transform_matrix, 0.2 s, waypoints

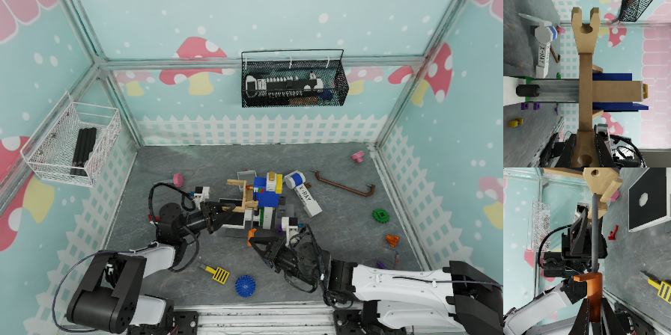R 168 36 211, 54 81 -20, -3 -22 -97, 13. L 286 105 193, 41 -91 -2, -1 -2 100, 20. Camera -121 48 892, 63 -1 -77, -1 -100 0
right matrix: 0.839 -0.029 0.543 0.168 -0.535 -0.223 0.815 0.036 0.098 -0.974 -0.203 0.211; gripper: 0.013
left matrix: 0.914 -0.011 0.406 0.286 0.405 -0.025 -0.914 0.105 0.020 1.000 -0.018 0.193; gripper: 0.020

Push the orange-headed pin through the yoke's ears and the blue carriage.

right matrix: 0.832 -0.030 0.553 0.175 -0.544 -0.232 0.806 0.034 0.104 -0.972 -0.210 0.211; gripper: 0.000
left matrix: 0.914 -0.009 0.405 0.286 0.405 -0.022 -0.914 0.105 0.018 1.000 -0.016 0.193; gripper: 0.000
